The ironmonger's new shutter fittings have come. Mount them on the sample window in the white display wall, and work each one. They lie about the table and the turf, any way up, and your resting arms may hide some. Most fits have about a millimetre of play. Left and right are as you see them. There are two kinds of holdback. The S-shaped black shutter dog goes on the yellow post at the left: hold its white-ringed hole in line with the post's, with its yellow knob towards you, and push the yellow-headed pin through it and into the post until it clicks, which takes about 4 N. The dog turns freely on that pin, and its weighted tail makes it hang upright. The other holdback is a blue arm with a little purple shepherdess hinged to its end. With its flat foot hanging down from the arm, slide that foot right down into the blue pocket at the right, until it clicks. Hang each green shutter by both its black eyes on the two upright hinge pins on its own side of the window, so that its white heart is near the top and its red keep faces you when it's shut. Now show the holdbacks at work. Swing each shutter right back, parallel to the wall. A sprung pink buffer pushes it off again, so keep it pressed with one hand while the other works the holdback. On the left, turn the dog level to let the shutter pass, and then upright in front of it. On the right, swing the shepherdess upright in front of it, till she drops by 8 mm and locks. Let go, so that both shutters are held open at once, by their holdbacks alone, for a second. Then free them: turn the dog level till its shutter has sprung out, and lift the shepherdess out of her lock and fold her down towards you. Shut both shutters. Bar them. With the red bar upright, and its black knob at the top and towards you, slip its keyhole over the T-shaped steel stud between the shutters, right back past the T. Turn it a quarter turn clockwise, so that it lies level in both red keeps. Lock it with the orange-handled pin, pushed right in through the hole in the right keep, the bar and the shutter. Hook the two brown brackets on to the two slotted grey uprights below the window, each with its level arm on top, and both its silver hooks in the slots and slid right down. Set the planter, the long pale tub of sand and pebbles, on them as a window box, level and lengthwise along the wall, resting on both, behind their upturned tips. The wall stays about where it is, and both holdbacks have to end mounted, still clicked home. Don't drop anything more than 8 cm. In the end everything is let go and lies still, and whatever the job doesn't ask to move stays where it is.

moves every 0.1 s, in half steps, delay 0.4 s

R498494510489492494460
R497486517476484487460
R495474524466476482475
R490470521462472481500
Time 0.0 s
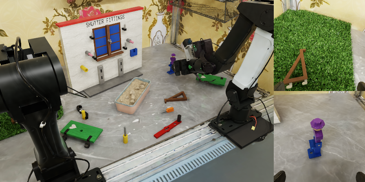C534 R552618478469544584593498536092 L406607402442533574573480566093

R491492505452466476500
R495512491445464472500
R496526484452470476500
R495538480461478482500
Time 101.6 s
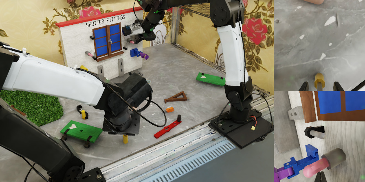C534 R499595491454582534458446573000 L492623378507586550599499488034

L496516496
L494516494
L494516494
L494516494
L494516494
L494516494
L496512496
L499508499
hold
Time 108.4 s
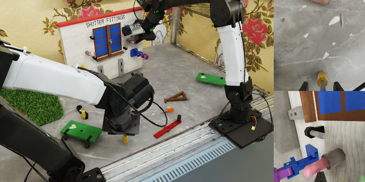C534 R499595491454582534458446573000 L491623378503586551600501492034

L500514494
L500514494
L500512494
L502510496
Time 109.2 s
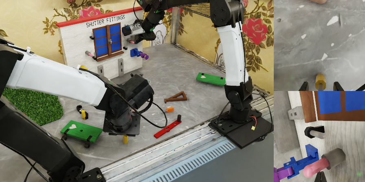C534 R499595491454582534458446573000 L492624378504586550600500491034

L499510496
L499510496
L499510496
L499510496
L500506497
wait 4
L502484490
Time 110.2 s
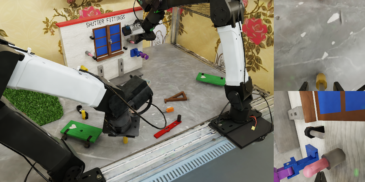C534 R499595491454582534458446573000 L491625378505587549600500490034

L500468480
L499452473
L501438472
L495436472
L488440470501494504500
L482460478500492506500
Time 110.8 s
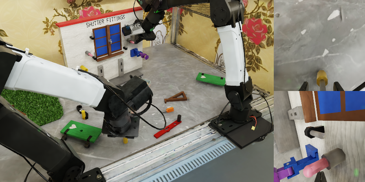C534 R499595491454582534458446573000 L491624376505587548599500489034

L483474488501492504500
L483486497501492504500
L489486500503494503500
L493486501504496502500
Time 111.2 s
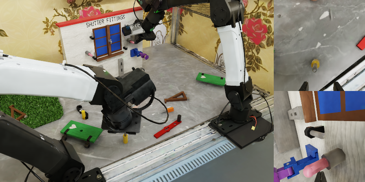C534 R499595491454582534458446573000 L493615371508587548599498487034

L496484504506496500500
L496484504506496500500
L496484504506496500500
L496484504506496500500
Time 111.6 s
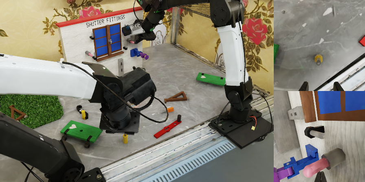C534 R499595491454582534458446573000 L491615370506588547599500489034

L496484504506496500500
L496484504506496500500
L496484504506496500500
L497484506507496499500
L498484504507496499500
L501488504
L501490501
L501492501
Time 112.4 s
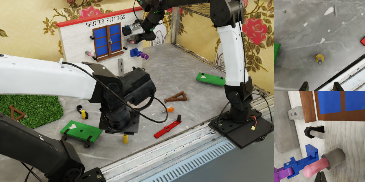C534 R499595491454582534458446573000 L491615370505588547599500489033

L501492501
L503492503
L503492503
L503492503
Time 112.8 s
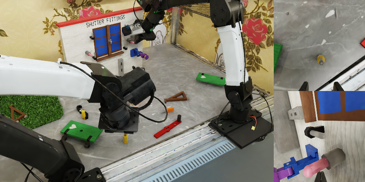C534 R499595491454582534458446573000 L491614371505587548600500490033

L503492503
L503492503
L501494501
hold
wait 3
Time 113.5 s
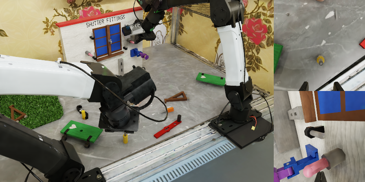C534 R499595491454582534458446573000 L491614371505587549600500491033

L500498500
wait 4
L503518511
L502534520500498500500
L502536520
L500546520
L501542518
L502538514
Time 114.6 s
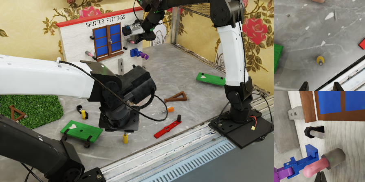C534 R499595491454582534458446573000 L491613371505587550600499491033

L504536510
L505532509
L504534507
L503534506494504500500
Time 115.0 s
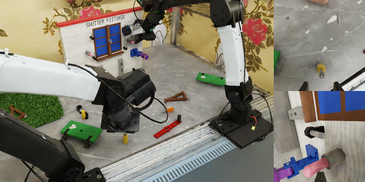C534 R499595491454582534458446573000 L491618375503586551600500493033

L503534506494504500500
L501536504494504500500
L501532501494504500500
L500528497494504500500
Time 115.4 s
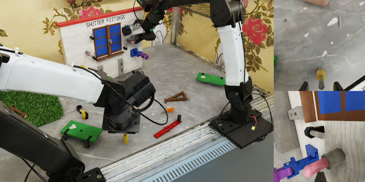C534 R499595491454582534458446573000 L491620377503586552600500493033

L502522496496504498500
L499520496496504498500
L497520494494504500500
L496520493494504500500
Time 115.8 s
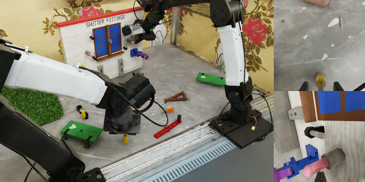C534 R499595491454582534458446573000 L492623378503586551600501493033

L497520491494504500500
L497520491494504500500
L497520491494502500500
L497518491494502500500
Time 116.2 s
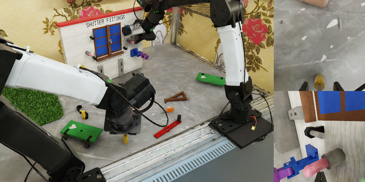C534 R499595491454582534458446573000 L492623379503585552600500493033

L497518491494502500500
L497518491494504500500
L497518491494504500500
L497518491494502500500
L496524490492504500500
L496530487489504500500
L495532486489506500500
L496524490492504500500
L497512494496502501500
L500510497
L500510497
L500510497
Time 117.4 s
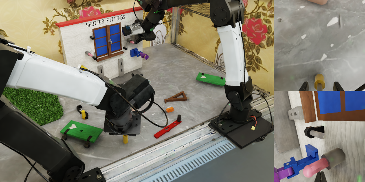C534 R499595491454582534458446573000 L492624378504586551600500493033

L500510497
L499510496
L500508497
L500506497
L500506497
L500506497
L500506497
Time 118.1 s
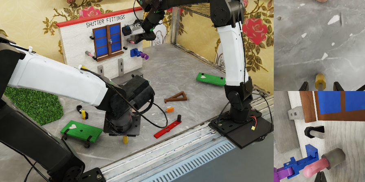C534 R499595491454582534458446573000 L492625378503587550600500492033

L500506497
L500506497
L500506497
L500506497
L499506499
L497504497
L496504498
L496502498
L497486489
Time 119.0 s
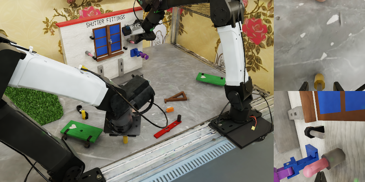C534 R499595491454582534458446573000 L492625378504587550600500492033

L496470479500502500500
L496454470
L496442470
L495438472
L487442471500494503500
L484460480500494506500
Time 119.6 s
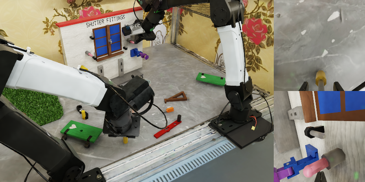C534 R499595491454582534458446573000 L492624376504587549600500491033

L482476490501492504500
L482488495501492504500
L487488498503494503500
L490486501504496502500
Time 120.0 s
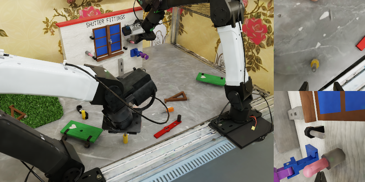C534 R499595491454582534458446573000 L493616372508587549599498488033

L494486503504496502500
L496486504506496500500
L496486504506496500500
L496486504506496500500
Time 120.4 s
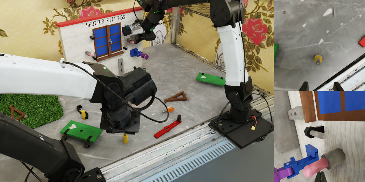C534 R499595491454582534458446573000 L492615370505588547599499490033

L496486504506496500500
L496486504506496500500
L496486504506496500500
L496486504
L498488504
L500492503
hold
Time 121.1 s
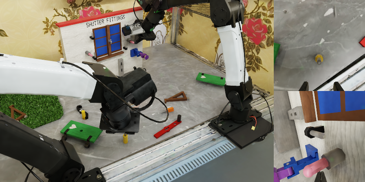C534 R499595491454582534458446573000 L491615370505588548600500490033

hold
hold
L501516513
L501532521
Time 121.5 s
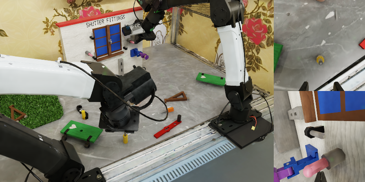C534 R499595491454582534458446573000 L491614371504587549600500492033

L502536520
L501544518499500501500
L502542517
L504536516
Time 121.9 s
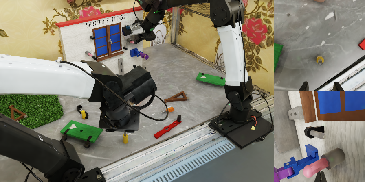C534 R499595491454582534458446573000 L491614372505586550600499492033

L503536511
L505532509
L504534507
L503534506
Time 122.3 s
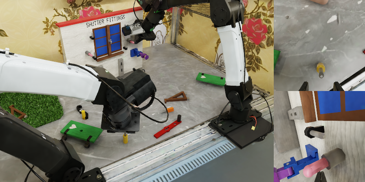C534 R499595491454582534458446573000 L491618375503586550600500494033

L503532506496504498500
L501532504496504498500
L501530504496504498500
L501526499494506500500
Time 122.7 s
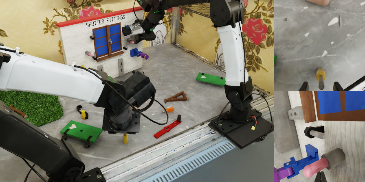C534 R499595491454582534458446573000 L491621377503586551600500494033

L502522496494506500500
L500520494494504500500
L499520493494504500500
L499520493494504500500
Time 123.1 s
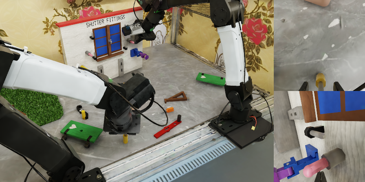C534 R499595491454582534458446573000 L492623378503586552600500495033

L496520493494504500500
L496520493494504500500
L496520493493504501500
L497520491494504500500
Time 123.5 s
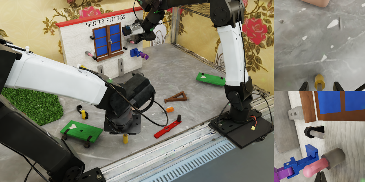C534 R499595491454582534458446573000 L492623379504585552600500494033

L499518493494504500500
L499518493494504500500
L499518493494504500500
L497518491494504500500
L496524490492504500500
L495528489490504501500
L496526490492504500500
L500514494494504500500
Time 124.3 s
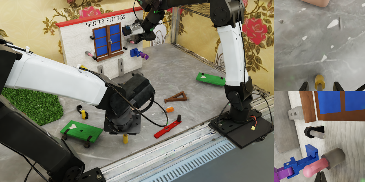C534 R499595491454582534458446573000 L492623379504585552600500494033

L501504499499502499500
hold
hold
hold
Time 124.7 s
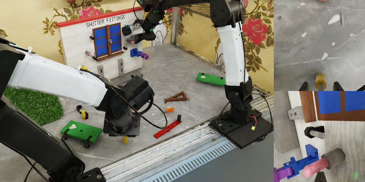C534 R499595491454582534458446573000 L491625378504587550600500493033

hold
R513492473491502508540 L500500500500500500467
R527486447485502517540 L500502500500500500467
R534478426480504525527 L500502500500500500488
R529462417478504532500 L500480500499500499495
R523456420477506536500 L501458501499500499495
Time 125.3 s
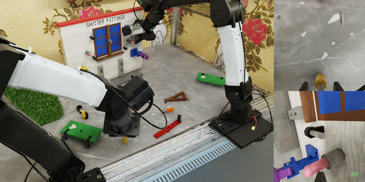C534 R499595491454582534458446573007 L492625378504587550600500493023

R517466428477504533500 L501446501499500499495
R517474425472504535500 L505428509497500491495
R515474423471504536500 L501424507492498488495
R513478432472504532500 L498436504490498490495
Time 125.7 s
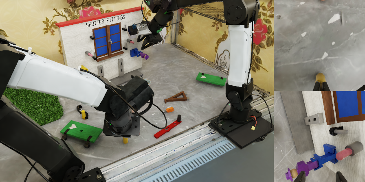C534 R505593479448581528464449578041 L491624378504587550600500493006

R510472435474504533500 L503434509488500484495
R507470438474504533500 L504436513486500480495
R510476435472504532500 L505430517485500476495
R509472434472504532500 L512424522487502471495
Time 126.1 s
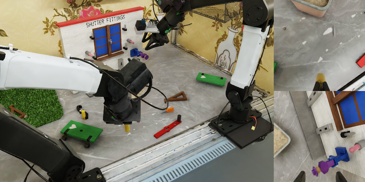C534 R509589467437575521473454585041 L493613381508586551600493495006

R506470434472502535500 L515424524484504468495
R503472436472502532500 L515434522485504470495
R501472438471502533500 L515438524484506468495
R501470438469502535500 L516438526482506467495
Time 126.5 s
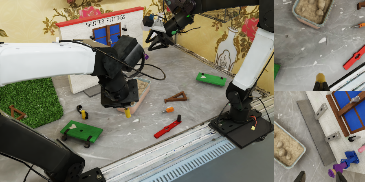C534 R512584456426566514483461590041 L493600386517586548598480500006

R501474443472502532500 L515440527484506468495
R499470443472502532500 L515436533487506466495
R494468445471502533500 L515436533485506464495
R494472448472500532500 L515442533487506466495
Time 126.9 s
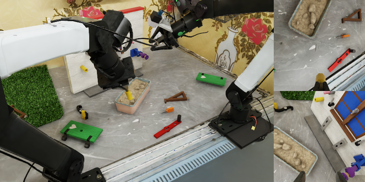C534 R514581449419557510490469594041 L493589392527585546594467504006

R494470450472500532500 L515440539487506463495
R493468452471500533500 L513440540485506461495
R491470456474500531500 L510444540487506463495
R490468457472500532500 L510442543488506462495
